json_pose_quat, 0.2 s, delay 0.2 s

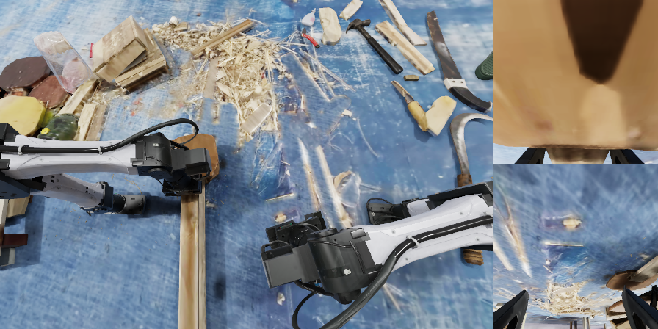R -55 -97 169, 33 13 -94, -35 94 1, 91. L 38 207 92, -15 -1 -99, 13 -99 -1, 58. Camera -82 -3 712, 33 5 -94, 4 -100 -3
{"right": {"position": [-0.055, -0.097, 0.169], "rotation": [0.176, -0.174, 0.968, 0.034], "gripper": 0.091}, "left": {"position": [0.038, 0.207, 0.092], "rotation": [0.001, -0.995, -0.068, 0.077], "gripper": 0.058}}

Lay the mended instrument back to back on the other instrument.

{"left": {"position": [0.042, 0.208, 0.071], "rotation": [0.006, -0.995, -0.068, 0.072], "gripper": 0.017}}
